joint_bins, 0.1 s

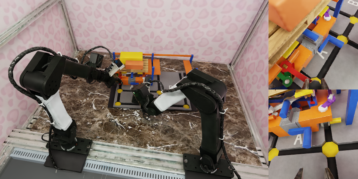R joints 56 111 48 27 34 41, 324 22 55, 83 26 -50, 12 -95 -29, 29. L joints -10 89 46 -1 31 29, 368 150 95, 48 -60 -64, -78 -63 0, 17. Camera -278 -32 746, 67 10 -74, 15 -99 0

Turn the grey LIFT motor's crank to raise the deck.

128 130 129 130 128 127 82 128 128 128 128 128 128 32
